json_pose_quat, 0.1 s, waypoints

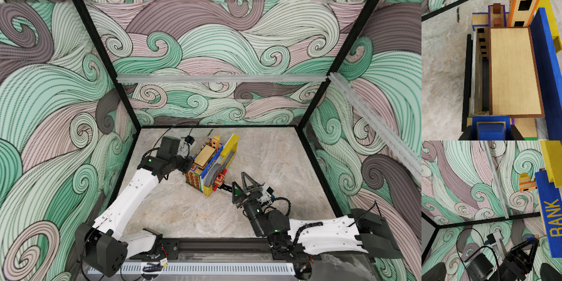R 188 -50 282, 92 35 15, 5 28 -96, 85. L 317 158 229, 58 -37 -73, -54 -84 0, 31. Camera -116 52 876, 65 1 -76, 0 -100 -1
{"right": {"position": [0.188, -0.050, 0.282], "rotation": [0.672, -0.487, 0.432, -0.353], "gripper": 0.085}, "left": {"position": [0.317, 0.158, 0.229], "rotation": [0.105, 0.892, -0.259, 0.354], "gripper": 0.031}}

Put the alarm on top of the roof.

{"right": {"rotation": [0.673, -0.488, 0.432, -0.350]}, "left": {"position": [0.310, 0.154, 0.224], "rotation": [0.112, 0.887, -0.257, 0.367], "gripper": 0.000}}
